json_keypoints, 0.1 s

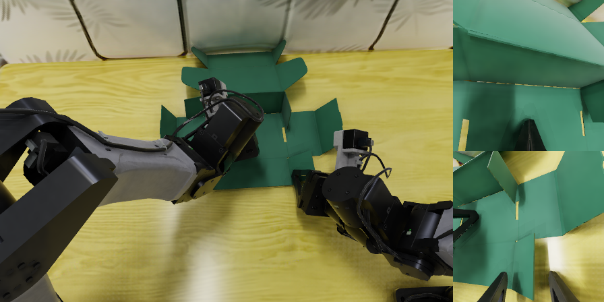R 230 -101 23, 71 28 -65, -1 -91 -41, 47. L 328 19 16, 63 -32 -71, 2 -91 42, 0. Camera 5 65 635, 42 -3 -91, -5 -100 1
{"right": {"points": [145.2, -135.0, 101.1, 230.5, -70.8, 36.9, 229.6, -131.4, 9.5]}, "left": {"points": [252.7, 56.9, 101.0, 328.5, 9.7, 20.3, 328.2, 27.8, 11.9]}}

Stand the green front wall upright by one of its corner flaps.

{"right": {"points": [142.5, -109.5, 104.7, 245.0, -66.0, 51.5, 242.5, -120.1, 33.4]}, "left": {"points": [251.5, 59.1, 97.9, 324.9, 12.8, 14.4, 324.5, 31.1, 6.3]}}
